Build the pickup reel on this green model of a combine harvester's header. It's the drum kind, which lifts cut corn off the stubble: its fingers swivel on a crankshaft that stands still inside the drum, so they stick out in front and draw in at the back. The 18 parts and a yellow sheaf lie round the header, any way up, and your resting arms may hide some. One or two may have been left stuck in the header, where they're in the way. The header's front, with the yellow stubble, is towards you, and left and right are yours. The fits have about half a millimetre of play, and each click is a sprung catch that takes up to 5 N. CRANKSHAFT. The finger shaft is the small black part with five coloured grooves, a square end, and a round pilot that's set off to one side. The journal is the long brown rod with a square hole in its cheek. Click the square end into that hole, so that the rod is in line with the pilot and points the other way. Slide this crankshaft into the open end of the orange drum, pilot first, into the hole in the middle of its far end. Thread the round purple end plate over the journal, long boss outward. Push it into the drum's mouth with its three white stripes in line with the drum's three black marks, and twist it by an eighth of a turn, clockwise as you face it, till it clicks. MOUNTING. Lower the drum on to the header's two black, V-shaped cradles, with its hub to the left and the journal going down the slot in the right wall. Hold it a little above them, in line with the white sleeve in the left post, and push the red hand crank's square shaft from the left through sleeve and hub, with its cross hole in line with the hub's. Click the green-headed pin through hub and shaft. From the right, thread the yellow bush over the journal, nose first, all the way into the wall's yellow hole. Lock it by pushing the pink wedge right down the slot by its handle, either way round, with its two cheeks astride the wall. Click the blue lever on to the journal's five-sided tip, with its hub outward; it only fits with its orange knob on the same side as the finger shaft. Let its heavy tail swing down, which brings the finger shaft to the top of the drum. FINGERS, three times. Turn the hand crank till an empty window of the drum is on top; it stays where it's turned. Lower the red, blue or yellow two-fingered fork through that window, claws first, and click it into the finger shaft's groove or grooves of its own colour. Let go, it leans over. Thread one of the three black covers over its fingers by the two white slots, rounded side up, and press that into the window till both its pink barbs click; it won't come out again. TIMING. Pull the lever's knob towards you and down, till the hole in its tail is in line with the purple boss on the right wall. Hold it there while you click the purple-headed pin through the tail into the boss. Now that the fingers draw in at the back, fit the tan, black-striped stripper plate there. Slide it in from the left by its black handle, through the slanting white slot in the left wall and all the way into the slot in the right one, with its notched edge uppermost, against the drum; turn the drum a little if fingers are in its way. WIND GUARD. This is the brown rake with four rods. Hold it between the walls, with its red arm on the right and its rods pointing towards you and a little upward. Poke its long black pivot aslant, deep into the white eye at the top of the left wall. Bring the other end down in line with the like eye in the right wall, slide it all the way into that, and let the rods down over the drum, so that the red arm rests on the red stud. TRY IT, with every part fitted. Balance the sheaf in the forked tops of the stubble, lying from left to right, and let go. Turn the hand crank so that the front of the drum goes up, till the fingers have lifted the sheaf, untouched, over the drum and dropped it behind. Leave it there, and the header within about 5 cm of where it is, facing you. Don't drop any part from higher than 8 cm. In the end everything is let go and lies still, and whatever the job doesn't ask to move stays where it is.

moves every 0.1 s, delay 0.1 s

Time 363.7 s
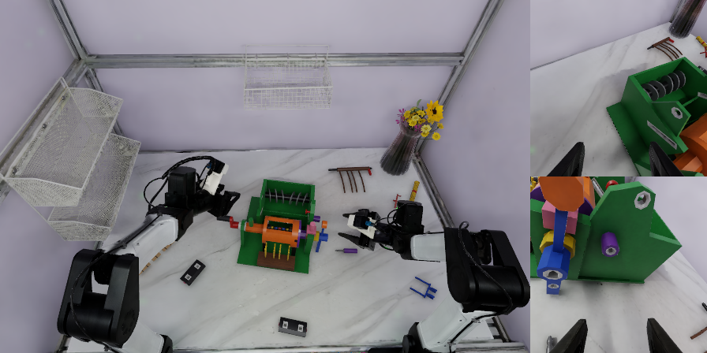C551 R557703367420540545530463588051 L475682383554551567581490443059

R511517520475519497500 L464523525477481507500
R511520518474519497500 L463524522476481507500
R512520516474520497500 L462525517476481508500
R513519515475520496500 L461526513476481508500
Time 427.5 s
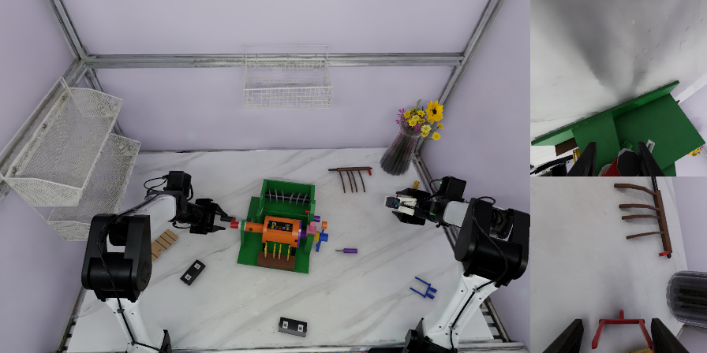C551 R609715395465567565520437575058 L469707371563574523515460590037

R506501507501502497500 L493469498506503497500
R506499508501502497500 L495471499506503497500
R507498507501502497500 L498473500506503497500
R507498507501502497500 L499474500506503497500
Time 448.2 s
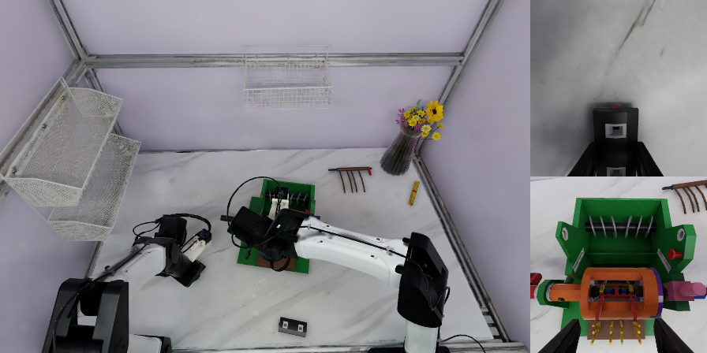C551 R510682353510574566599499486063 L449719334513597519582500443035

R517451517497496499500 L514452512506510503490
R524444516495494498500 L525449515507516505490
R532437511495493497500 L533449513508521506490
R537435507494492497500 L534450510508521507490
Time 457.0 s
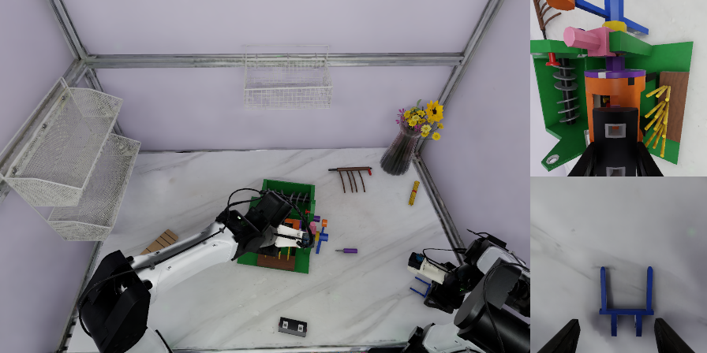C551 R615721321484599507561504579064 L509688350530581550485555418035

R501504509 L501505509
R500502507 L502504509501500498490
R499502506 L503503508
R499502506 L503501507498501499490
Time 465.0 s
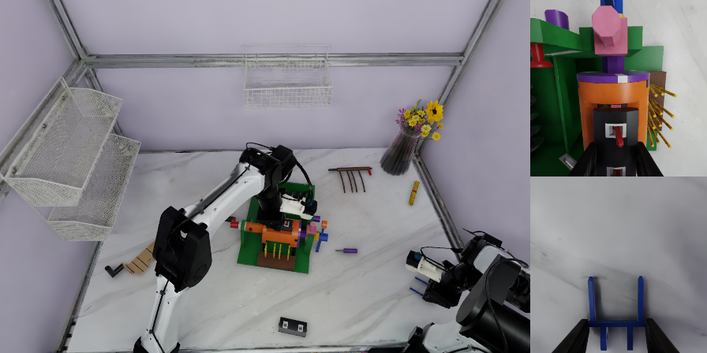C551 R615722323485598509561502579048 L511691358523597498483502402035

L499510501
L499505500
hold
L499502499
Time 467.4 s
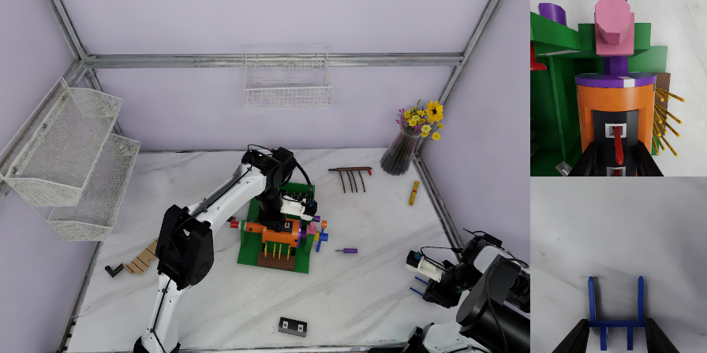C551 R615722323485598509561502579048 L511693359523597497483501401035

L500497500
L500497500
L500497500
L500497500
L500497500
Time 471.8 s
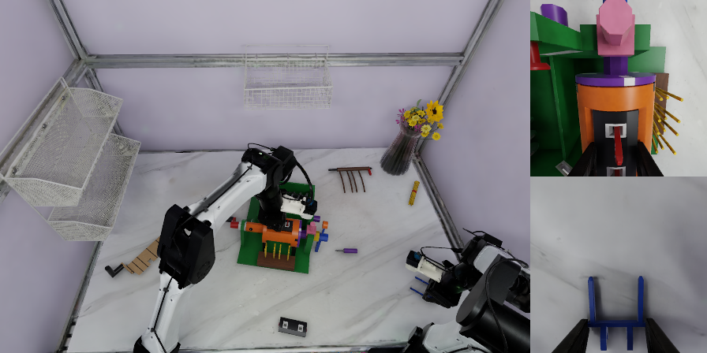C551 R615722323485598509561502579048 L511692359523597496484500401035

L504492502502501497490
L504492502502501497490
L504492502502501497490
L504492502502500498490
L504493502502500498490
L500498502501500500490
L498503502500499502490
L498503502500499502514
L498502502500499501511
L498502502500499501510
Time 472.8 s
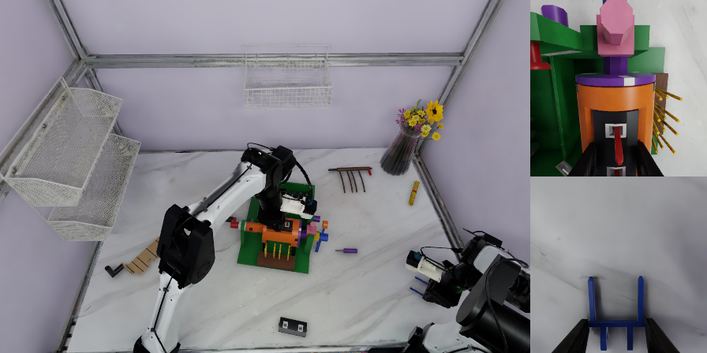C551 R615722323485598509561502579048 L512688361527596499483504401046

L491517496496499506500
L486540491490499512500
L484554491487498515500
L484552491487498515500
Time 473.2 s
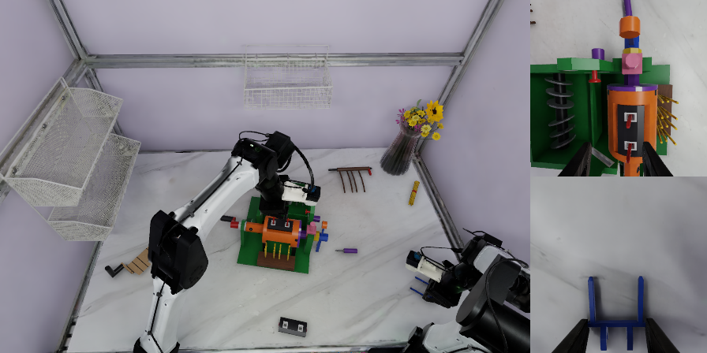C551 R615722323485598509561502579048 L514679361535594506483513402046

L486545493488498514500
L489526496492499510500
L492509498495499507500
L494497500497499506500
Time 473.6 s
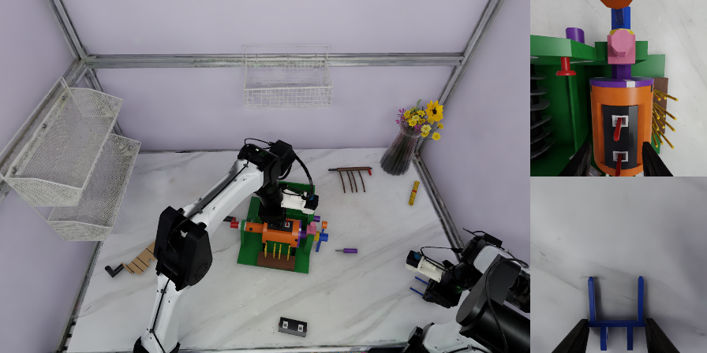C551 R615722323485598509561502579048 L512686360528596499483504402046

L496495500497499505500
L492497498494494505500
L487500497491489505500
L484506496488482504500
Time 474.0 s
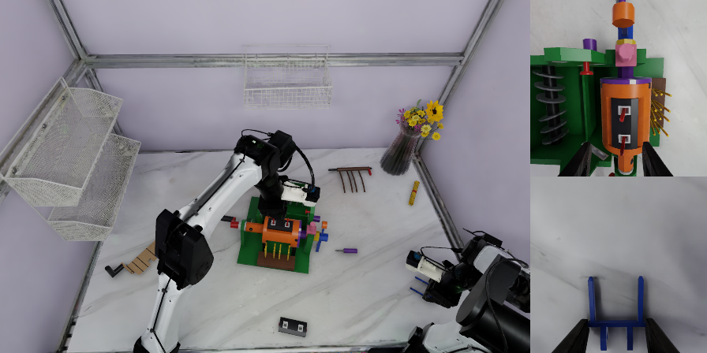C551 R615722323485598509561502579048 L512678360529596502485507401046

L483510497487476503500
L482512497486473501491
L483508495487472499491
L485499496490471497495
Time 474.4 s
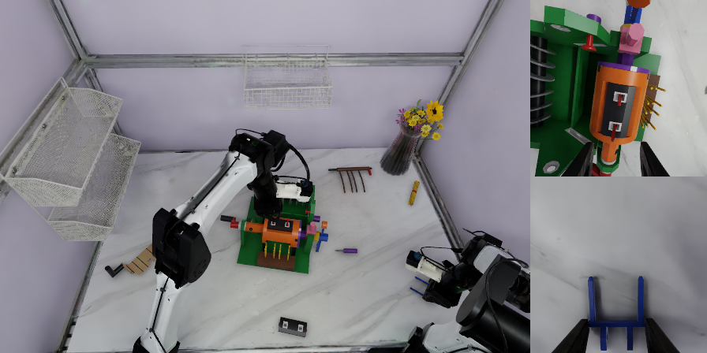C551 R615722323485598509561502579048 L506681359527596496507494400038

L487494498492471495500
L489494498492471495500
L489498498491471495500
L489501498490471495500
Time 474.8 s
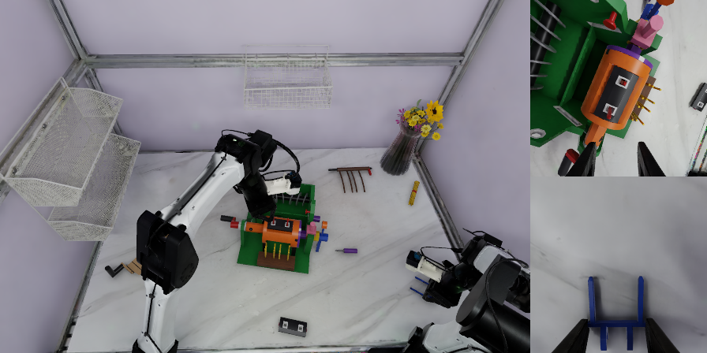C551 R615722323485598509561502579048 L502678358531595498529489405038

L489502498490471495500
L489501498490471494500
L489501497490472494500
L489501497490472494500
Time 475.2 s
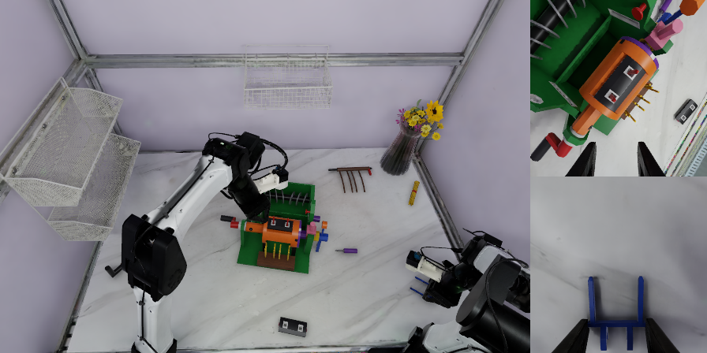C551 R615722323485598509561502579048 L498677356535593499552479418038

L489501497490472494500
L489503497489472494500
L489504497489472494500
L490505498489472494500
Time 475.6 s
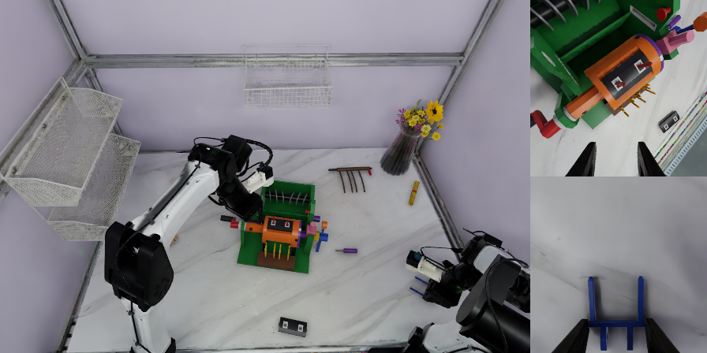C551 R615722323485598509561502579048 L494677355541591500570469436038

L490506499489472494500
L490506502489472494500
L490508504488473494500
L490509506488473494500
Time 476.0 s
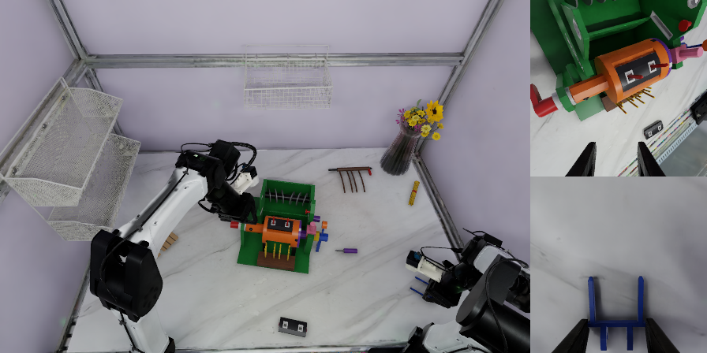C551 R615722323485598509561502579048 L490678354545589503583459462038

L490511506487473493500
L490511507487473493500
L489511508488473493500
L489511510488474493500
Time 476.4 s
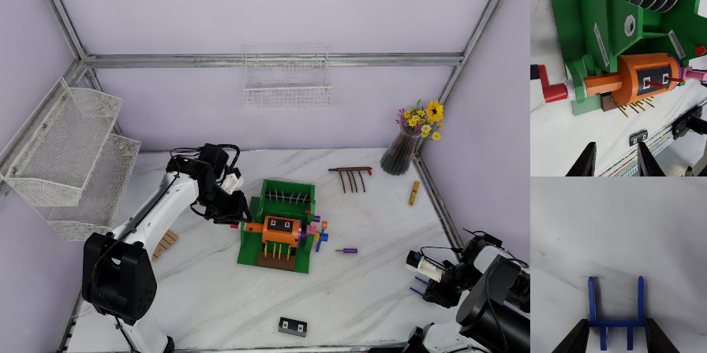C551 R615722323485598509561502579048 L486680355550587505587451489038

L489512511488474493500
L489512513487474492500
L488513513487474492500
L488513513487475492500
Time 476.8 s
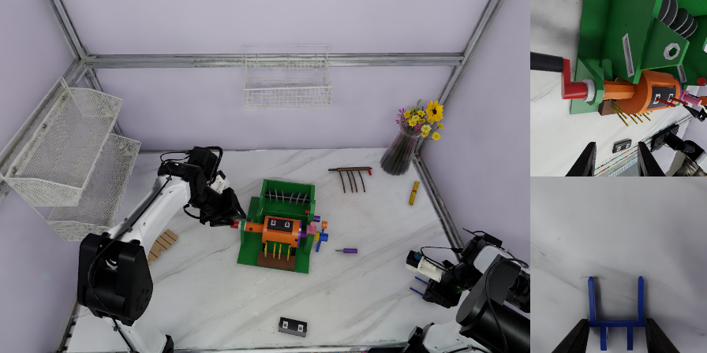C551 R615722323485598509561502579048 L482683358553584508583446513038

L487514513487475492500
L487514512486475492500
L486516512486475492500
L486516512485475491500
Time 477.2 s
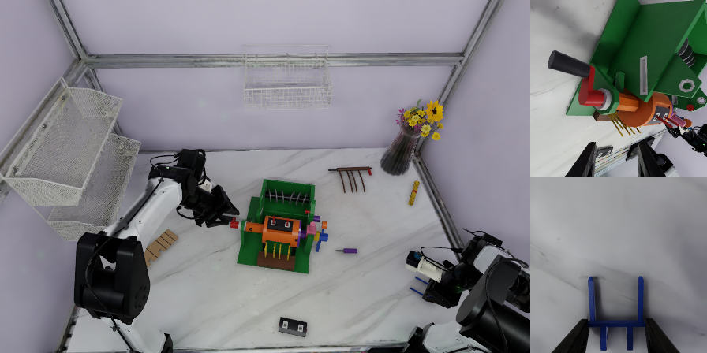C551 R615722323485598509561502579048 L478685362557581512573443538038

L486518511485475491500
L486518511485476491500
L485519510484476490500
L485519510484476490500
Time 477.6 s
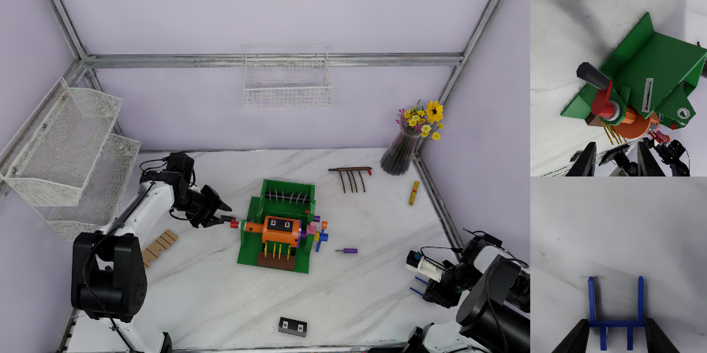C551 R615722323485598509561502579048 L473687365560578517556443560038

L484521509484476490500
L485522508483477490500
L486521507484479490500
L490519506486483492500
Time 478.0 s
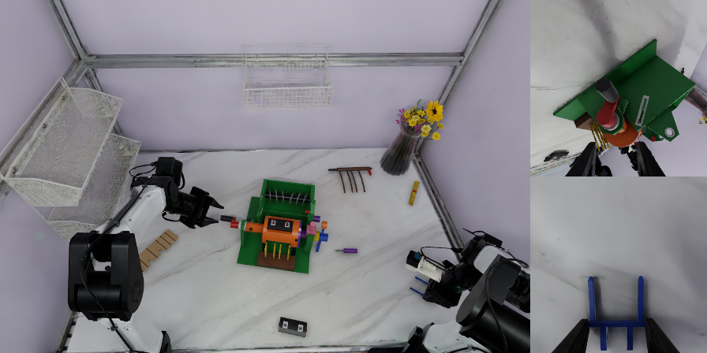C551 R615722323485598509561502579048 L466690368563574523533447578038

L493521504487486493500
L496523503488488493500
L496524503489489494500
L499524503490492496500
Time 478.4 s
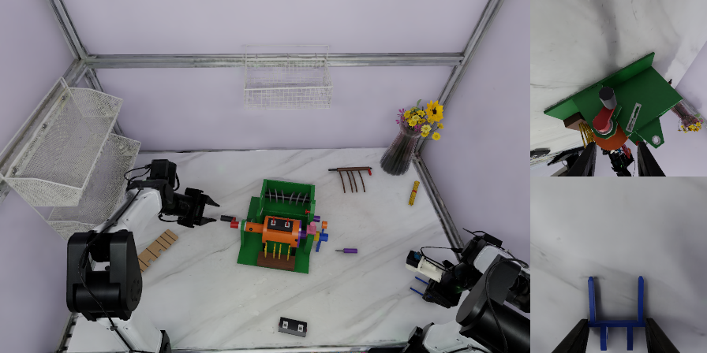C551 R615722323485598509561502579048 L464692369565571526521450584038

L502523503492495497500
L505523502493497498500
L504521500494497498500
L502520499494498499500
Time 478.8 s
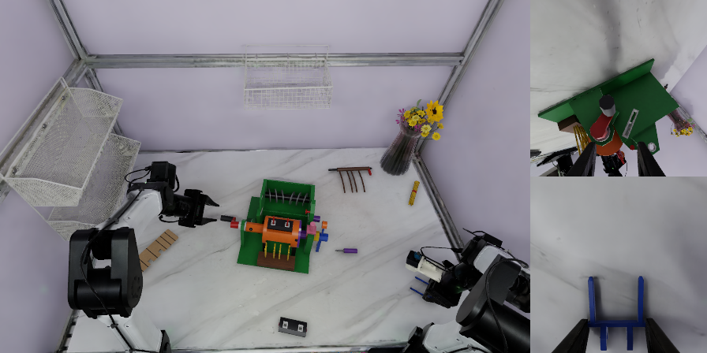C551 R615722323485598509561502579048 L464693371565571528516451586038

L502518498494498499500
L502517498494499499500
L502517498494499499500
L502517497494499499500
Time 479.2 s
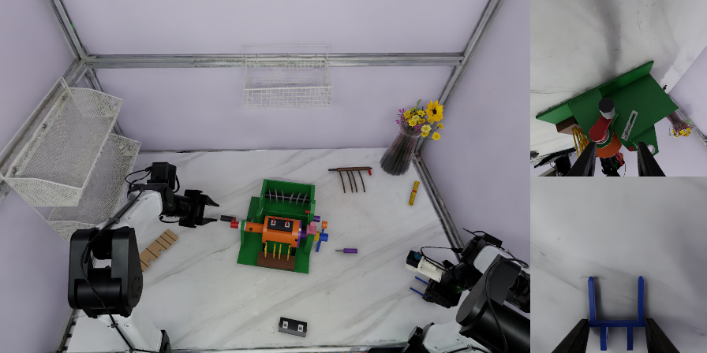C551 R615722323485598509561502579048 L464694371565570528515452586038

L502515497495499500500
L502509497496500500500
L501503499
hold
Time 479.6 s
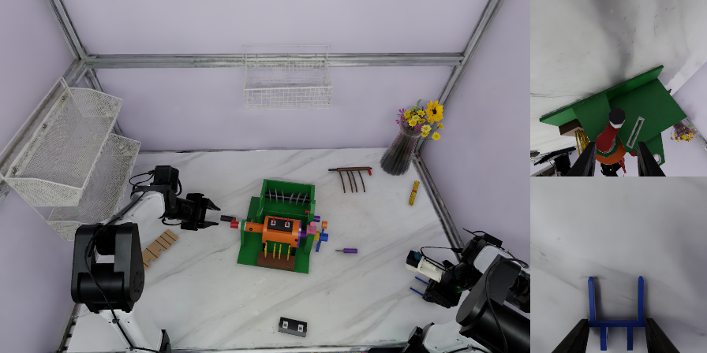C551 R615722323485598509561502579048 L465698370566571525515456588038

hold
hold
hold
hold
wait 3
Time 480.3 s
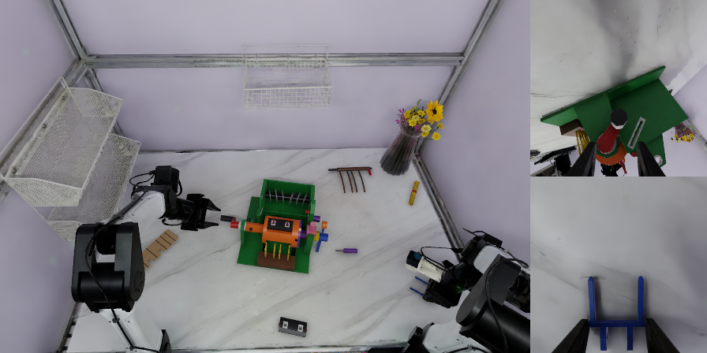C551 R615722323485598509561502579048 L465698370566571524515456589038

hold
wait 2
R501493500 L506506503
R501487499 L513512505
R499476502500499499490 L516515507
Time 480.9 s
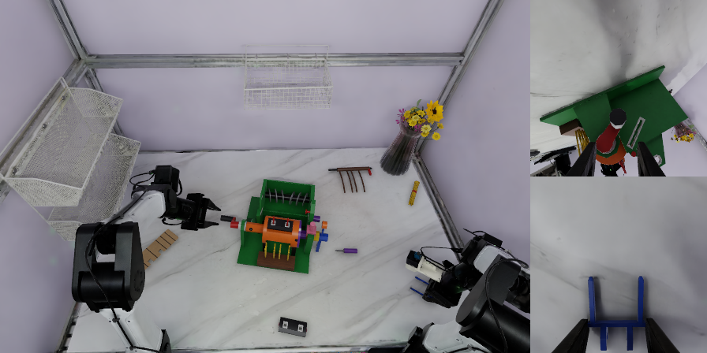C551 R615721323485598509561502579048 L466698370566571524515456589038

R496470505500498497490 L516517508
R486472513501494493490 L511516507
R477479520501492490490 L508515505
R479488516500494491490 L505513503
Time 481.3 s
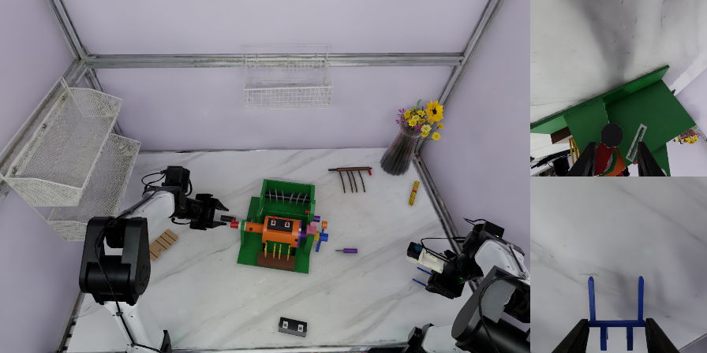C551 R612712329491599513553493584048 L471702372566571523516456588038

R481489518502497490490 L504511502
R482486521505498489490 L504511501
R482484523507498489490 L503510500
R480481526511498490490 L502509499
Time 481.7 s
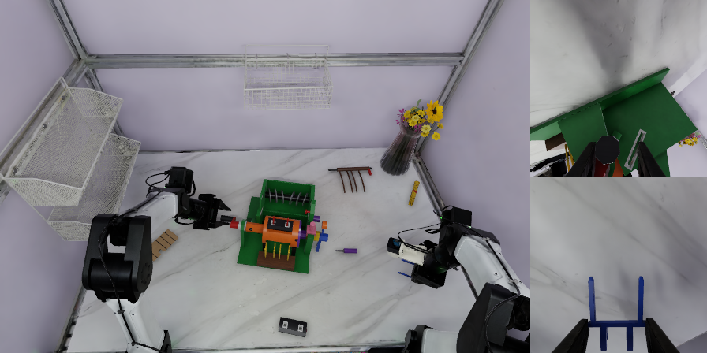C551 R604709333497599514545489589048 L472704373566571524515456588038

R479480526513499490490 L501508498
R476479526514499491490 L500508498
R474478525515499493490 L500507498500499501462
R473477524516500495490 L500507497500499501462
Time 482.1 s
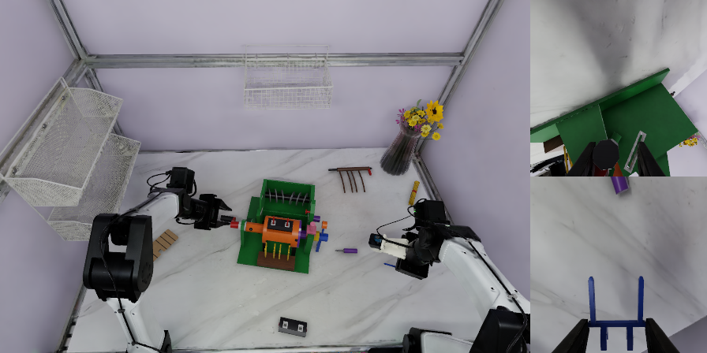C551 R594705338503597524536477590048 L473704373566571524515456588027

R471475524517500496490 L500505499501499501484
R481479520514501497490 L500502502502499501484
R480477519514502499490 L500500503502499501484
R476476517515501500490 L500499503
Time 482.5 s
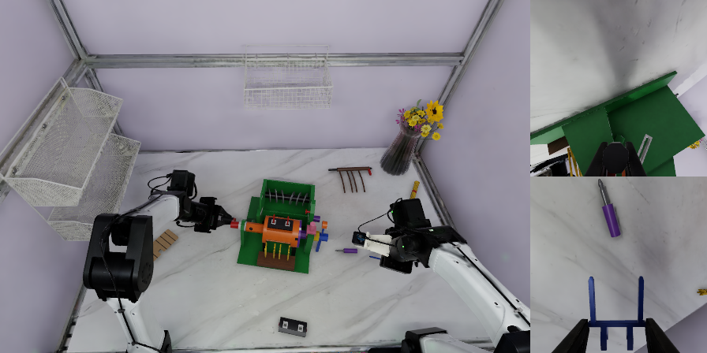C551 R584699342505594535530465589048 L473706372566571523515457589016

R466472517518499501490 L500499503
R474476516516500502490 L500499503
R475475515516502504490 L500500502
R473473513516502505490 L500501502
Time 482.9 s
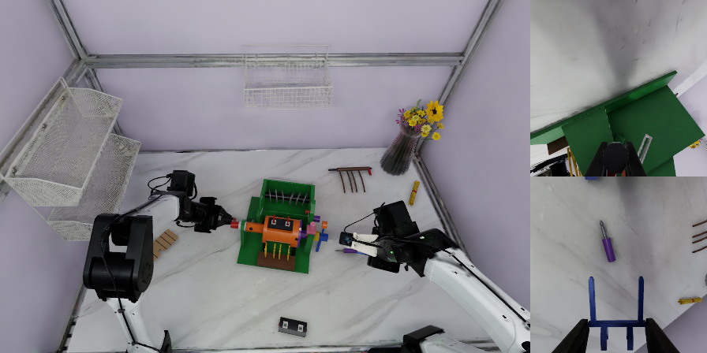C551 R574695343501589545525456586048 L473706372566571523515457589016

R464469512518500506490 L500502501
R472472512515501506490
R473472513515502508490 L500502501
R470472513516501510490 L499502500
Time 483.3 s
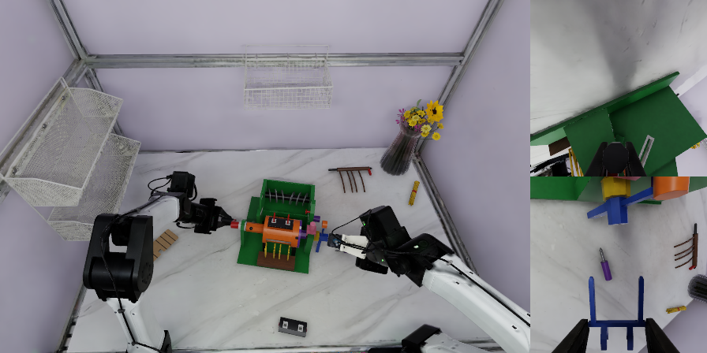C551 R564690342496585552522450584048 L473707372566571523515457589016

R460469511518499512490 L499504498
R469472512515500511490 L499504499
R469473514514501512490 L499504498
R466473516514501513490 L499505496
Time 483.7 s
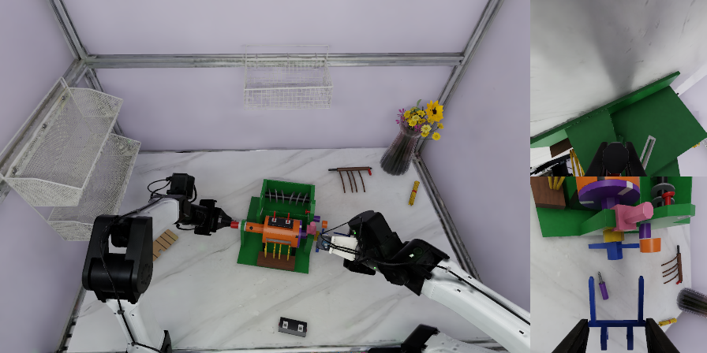C551 R554686342486579560522444580048 L473707371567570524515456588016

R456470516516499515490 L499506494
R464474515513500513490 L499506495
R463474518513501514490 L498505494
R460474520513501516490 L498506492
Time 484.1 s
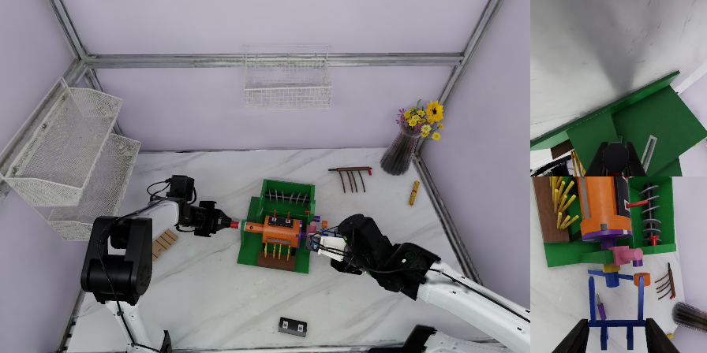C551 R543682343477573564523440576048 L473708371567570526514454588016

R453473520513499517490 L498507489
R450472520513498518490 L497507486
R452471520513499519490 L497506485497500501490
R462472518512500517490 L497505486496500502490
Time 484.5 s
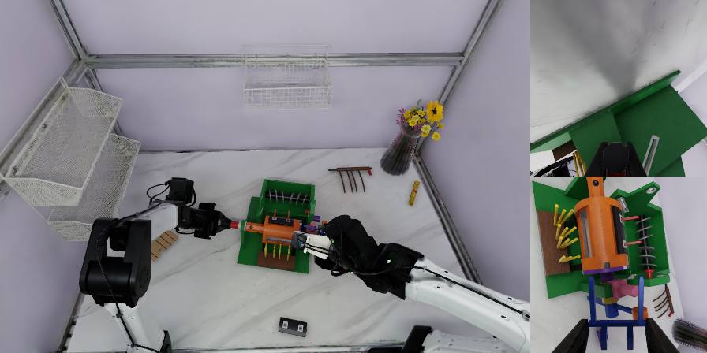C551 R532681344468567567524438575048 L472708370567569527514452587016

R468472516511501516490 L497504484496500502490
R471473514510501515490 L497503482496500502490
R476476512509501512490 L497503482496500502490
R478478512508501511490 L496501482496500501490
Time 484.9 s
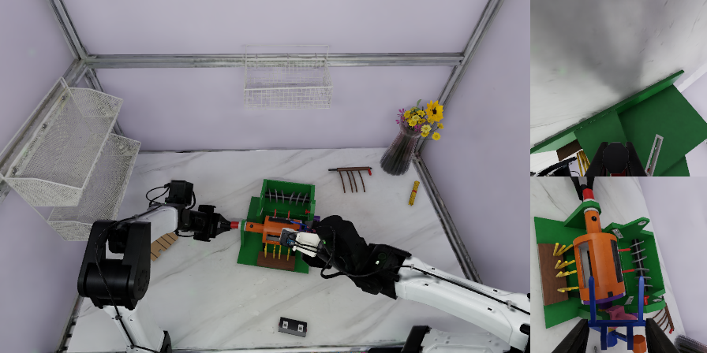C551 R524679346460561569527437572048 L472709368566570527514452587016

R480478511508501511490 L496499481496500501490
R483479511507502510490 L497499482496500501490
R486480510506502509490 L497496482496500501490
R490481510506503508490 L497494483496500501490
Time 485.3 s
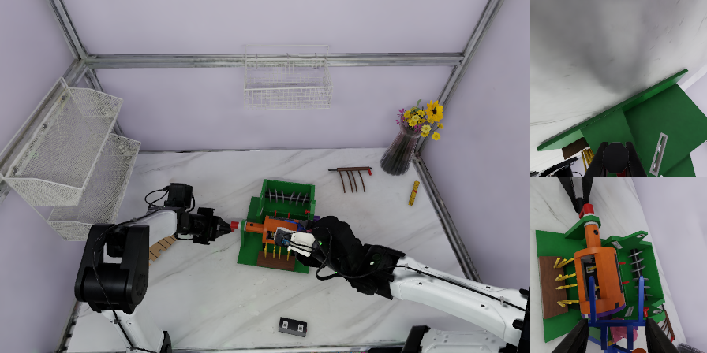C551 R520678346457558569528436571048 L472709366566570528514452587016

R491482510505503508490 L497494483496500501490
R492483509505503508490 L497492484496500500490
R492483509505503507490 L497490484497500500490
R493485508505502506490 L497490485
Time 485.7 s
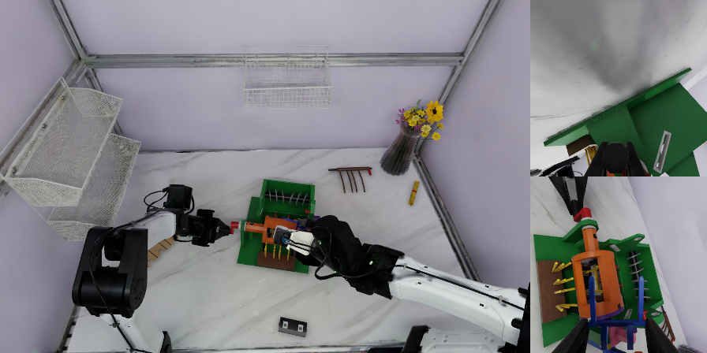C551 R519676347456556571531436570048 L472709364565571527514453587016

R495488506504501505490 L497489486
R497493503502501503490 L498489487
R499497501 L498490489
L498490490
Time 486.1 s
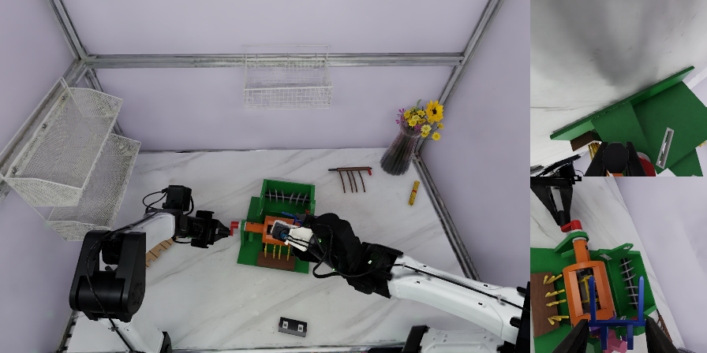C551 R518673349455551573535435567048 L471708362565572526515454588016

L498491491
R500502500 L499491492
R500502500 L499491492
L499491492
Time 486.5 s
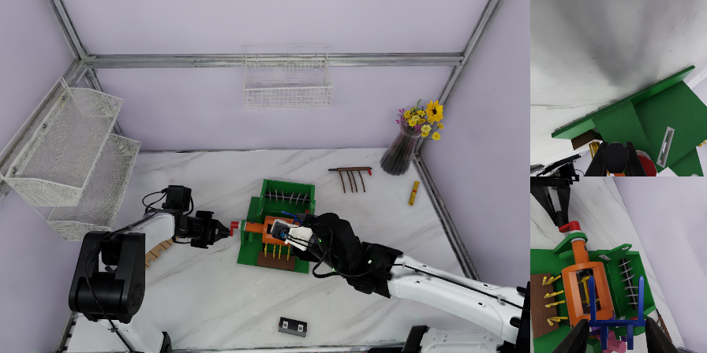C551 R518673349455551573535435567048 L471708362565572526515455588016

L499492493
L500495495
L501497498
hold
